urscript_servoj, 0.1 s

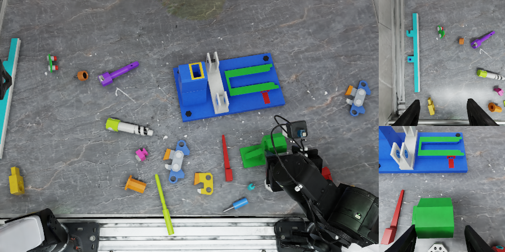R joints 53 34 21 -40 30 34, 179 -208 103, 71 11 -70, 16 -99 0, 61. L joints 16 75 87 -79 6 14, 276 366 267, 41 0 -91, 1 -100 0, 60. Camera 3 6 815, 32 -1 -95, -1 -100 1
servoj([0.9284, 0.5966, 0.3710, -0.7066, 0.5287, 0.5873]) # right
rq_move(91) # right
servoj([0.2721, 1.3130, 1.5109, -1.3736, 0.1029, 0.2419]) # left
rq_move(92) # left

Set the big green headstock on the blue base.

servoj([0.8933, 0.6258, 0.3522, -0.6345, 0.4816, 0.5393]) # right
rq_move(97) # right
